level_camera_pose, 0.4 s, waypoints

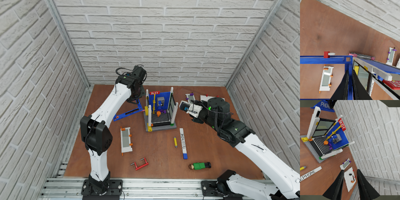R 210 583 433, -32 45 84, 37 -75 54, 29. L -74 661 556, 0 88 47, 93 -18 32, 6. Camera 897, 1 78 62, 100 -1 0
R552646358468545584537425554029 L482665389500588547593482532006

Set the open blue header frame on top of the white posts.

R537647361458532585520412543028 L485659382499586550592481534000
